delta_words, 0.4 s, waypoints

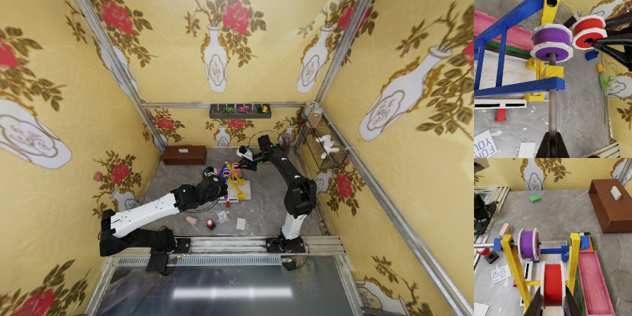R 11 626 480, -87 49 -1, 1 4 100, 20. L -63 638 353, 45 65 62, 82 -58 1, 6. Camera 893, 0 76 65, 100 1 0

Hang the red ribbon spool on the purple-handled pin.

R left 6 up 14 away 3 tipaway 2 ccw 1 tipleft 3 close 20 L right 0 close 6
